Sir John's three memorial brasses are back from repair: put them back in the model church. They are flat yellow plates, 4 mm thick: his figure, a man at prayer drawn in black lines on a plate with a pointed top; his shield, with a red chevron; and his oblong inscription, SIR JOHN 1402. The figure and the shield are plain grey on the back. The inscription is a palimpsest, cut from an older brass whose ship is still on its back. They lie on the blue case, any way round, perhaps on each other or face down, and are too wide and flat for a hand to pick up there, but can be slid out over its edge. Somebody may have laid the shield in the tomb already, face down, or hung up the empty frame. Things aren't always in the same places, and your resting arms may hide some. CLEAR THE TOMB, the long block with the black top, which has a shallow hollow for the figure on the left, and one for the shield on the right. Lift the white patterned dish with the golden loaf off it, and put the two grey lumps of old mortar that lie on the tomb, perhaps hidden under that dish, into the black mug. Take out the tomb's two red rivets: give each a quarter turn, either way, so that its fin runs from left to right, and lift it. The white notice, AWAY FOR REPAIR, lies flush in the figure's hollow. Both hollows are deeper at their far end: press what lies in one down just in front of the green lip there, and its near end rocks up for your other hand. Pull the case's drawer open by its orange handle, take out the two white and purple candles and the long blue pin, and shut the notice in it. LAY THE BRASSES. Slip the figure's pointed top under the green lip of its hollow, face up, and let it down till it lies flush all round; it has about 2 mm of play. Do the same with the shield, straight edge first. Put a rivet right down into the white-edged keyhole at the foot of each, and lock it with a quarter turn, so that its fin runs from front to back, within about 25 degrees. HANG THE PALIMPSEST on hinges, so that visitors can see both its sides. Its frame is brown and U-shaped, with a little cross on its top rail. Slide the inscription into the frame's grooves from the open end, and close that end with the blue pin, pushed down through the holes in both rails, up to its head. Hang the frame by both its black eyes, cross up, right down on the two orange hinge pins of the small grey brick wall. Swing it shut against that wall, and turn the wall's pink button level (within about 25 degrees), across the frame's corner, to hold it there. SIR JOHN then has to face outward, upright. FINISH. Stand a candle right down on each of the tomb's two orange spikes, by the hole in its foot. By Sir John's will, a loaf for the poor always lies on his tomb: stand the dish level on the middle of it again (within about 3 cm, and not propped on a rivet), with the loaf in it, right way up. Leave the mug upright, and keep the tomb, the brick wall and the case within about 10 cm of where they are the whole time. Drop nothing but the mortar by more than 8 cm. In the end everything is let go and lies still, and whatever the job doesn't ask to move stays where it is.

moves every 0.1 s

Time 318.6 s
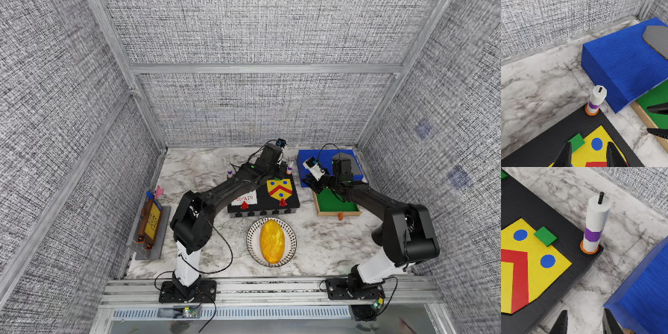C551 R559688387444561557567493574029 L532667391545560566586489451029

R485493475524499462500 L440521442469468512500
R493489479528502460500 L435528439473468513500
R499490480529504459500 L432534439476468515500
R502488478530505459500 L430544440479470515500
R503484477530506459500 L431548443483473516500
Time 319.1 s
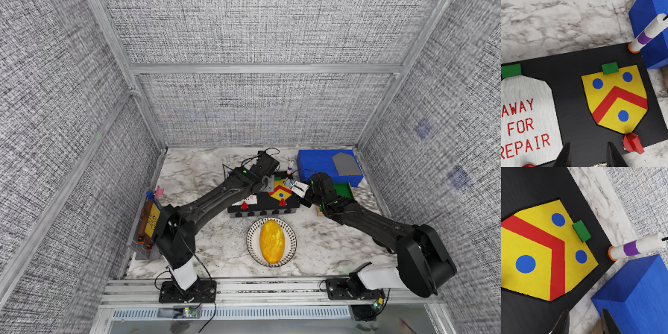C551 R549686374467560573545442568027 L512673371519580557598487487028

R505478473532507460500 L433552446487477515500
R506474469533507461500 L437550450491480513500
R510469460534505464500 L456534466495487510500
R512465454534503467500 L474519482498492508500
R516469469525504478500 L489507494500495506500
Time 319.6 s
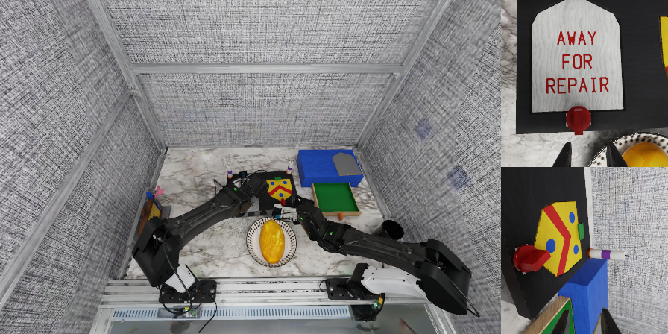C551 R543678356481540590506409541027 L495685357503586550600494506028

R518477487517507488500 L491507495500497506500
R518486501510509495500 L492507494499498506500
R514495501506507497500 L492508495499499507500
R511498500504506498500 L492508495499499506500
R510499499503505499500 L492508495498499505500
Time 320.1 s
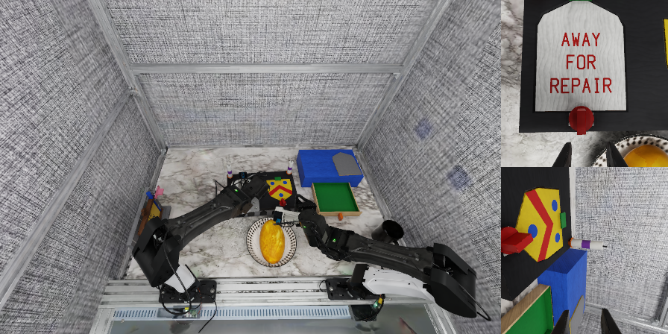C551 R546674355487531594500405531027 L495686356500586551600496507028

R508499499502504500500 L493507496498500504500
R505499499 L496504497
R502498500 L499503499
R500498500
hold
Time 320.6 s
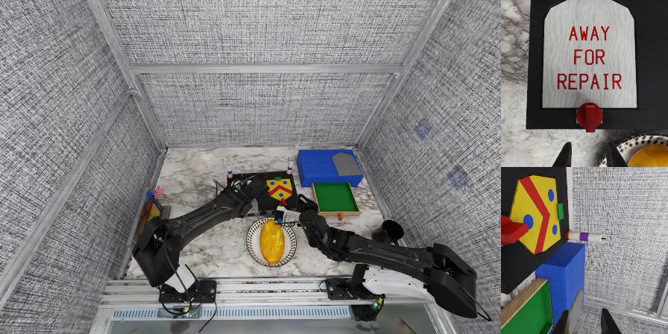C551 R548674355491529595501404530027 L493687356497586550600499508028

hold
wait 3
L501508504
L501513507
L501517510
L503515511
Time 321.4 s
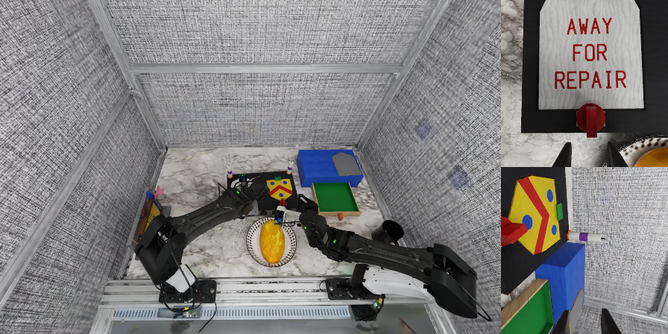C551 R548674355491529595501404530027 L493691356496587549600501507028

L503508511
L503505511502500497500
L503505510501500497500
L502507510
L502509510
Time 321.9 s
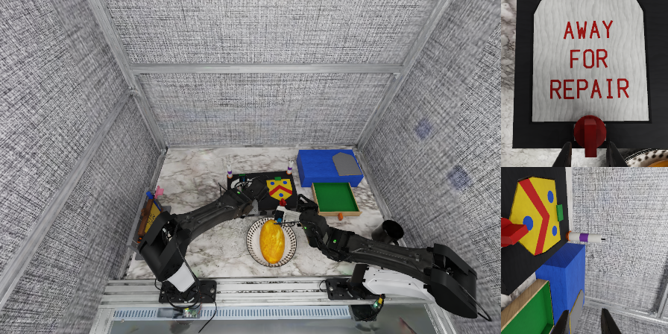C551 R548674355490529595501405530027 L493694358496587550600501507028

L502509509
L503506507
L503503506
L503501505
L503501504
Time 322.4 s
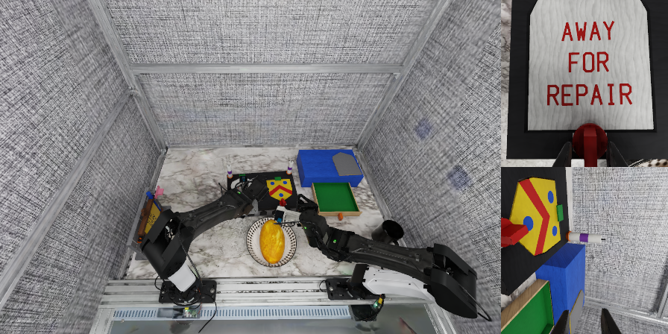C551 R548674355490530595501405530027 L493696359496586550600501507028

L502501504
L502501503
L502501502
L502501501
hold
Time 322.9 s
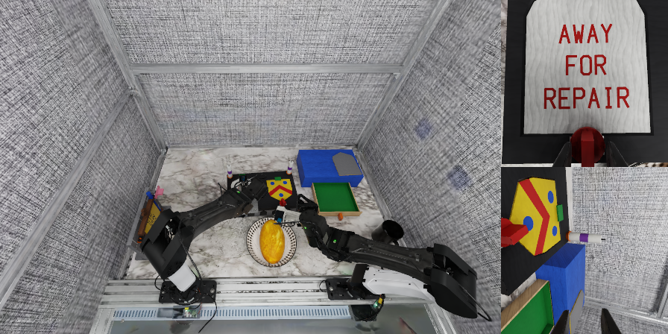C551 R548674355490530595501405530027 L494696360498587550600499507028

hold
hold
hold
L499500500501500501471
L499500500501500501471
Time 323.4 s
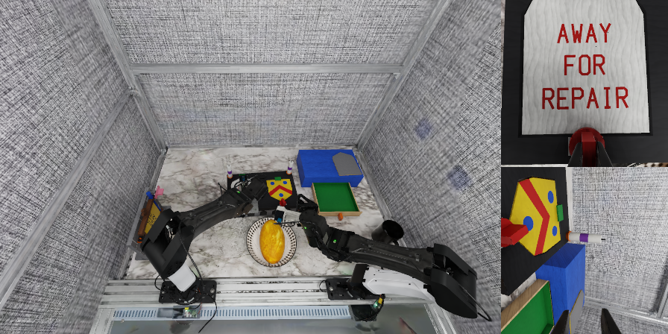C551 R548674355490530595501405530027 L494696360498587550600499507010

L499500500501500500489
L501499500500500500492
L501499500500500500492
L501499500500500500492
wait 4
L506500500500517500492
L512500499501534500492
L511500498501543500492
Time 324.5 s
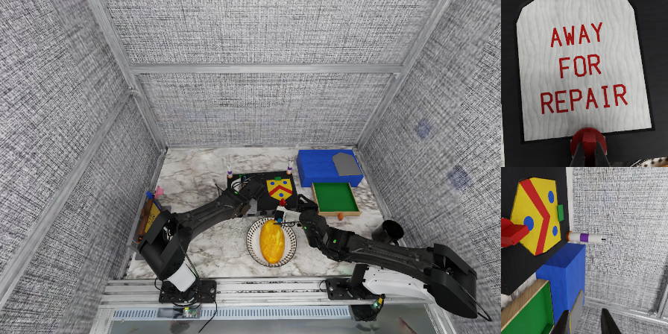C551 R548674355490530595501405530027 L494696360503586550600501492008

L511500497501545499492
L510501495500545499492
L510501494500545499492
L509501493500545499492
L508502491501545499492
